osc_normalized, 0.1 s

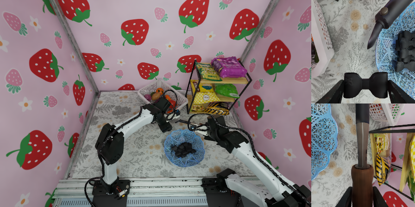R 272 -243 177, 69 -2 -72, 70 -20 68, 30. L 314 -20 133, 17 -41 -90, -93 -36 -1, 64. Camera -123 58 885, 63 -1 -77, -2 -100 0

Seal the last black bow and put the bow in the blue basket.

[-0.040, -0.035, -0.025, 0.096, 0.093, -0.168, 0.75, -0.042, 0.080, -0.014, 0.018, 0.016, 0.026, -0.16]
